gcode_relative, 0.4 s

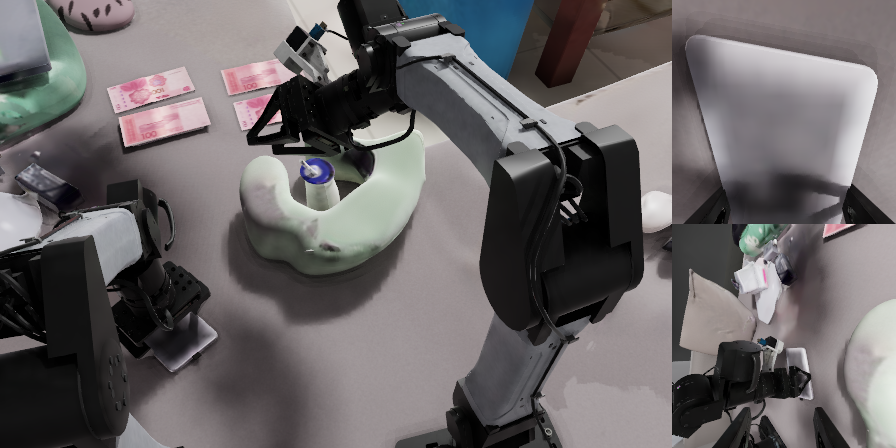R 364 -4 232, 20 81 -55, 25 -59 -77, 47. L 256 177 14, 1 1 -100, 57 -82 0, 76. Camera -111 27 721, 56 -14 -82, -24 -97 0

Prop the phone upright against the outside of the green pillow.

T1 G91 G1 X0.0 Y0.0 Z0.0 A0.0 B0.0 C0.0 S46.5
T2 G91 G1 X10.0 Y-11.1 Z36.5 A-3.5 B-2.3 C-6.1 S35.3
